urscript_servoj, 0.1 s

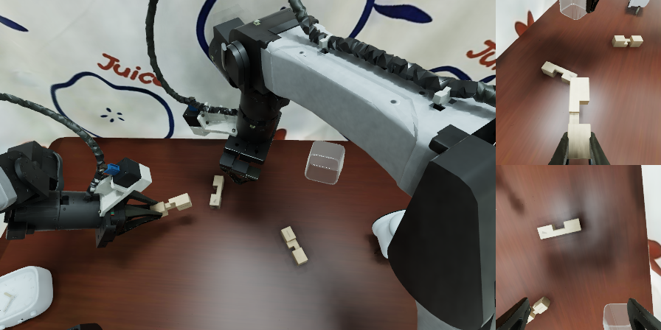R joints 36 120 108 -71 -7 -40, 339 39 120, 3 16 -99, 97 -23 -1, 93. L joints 26 85 42 -52 52 92, 239 200 87, 30 -73 -61, -91 -42 6, 19. Camera 56 2 552, 52 7 -85, 8 -100 -4
servoj([0.6254, 2.0943, 1.8800, -1.2389, -0.1136, -0.7016]) # right
rq_move(0) # right
servoj([0.4557, 1.4767, 0.7318, -0.9049, 0.9075, 1.6040]) # left
rq_move(204) # left

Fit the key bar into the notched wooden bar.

servoj([0.6743, 2.1452, 1.8847, -1.1945, -0.1181, -0.7402]) # right
servoj([0.6073, 1.3675, 0.7683, -1.0323, 0.9522, 1.4823]) # left
rq_move(255) # left
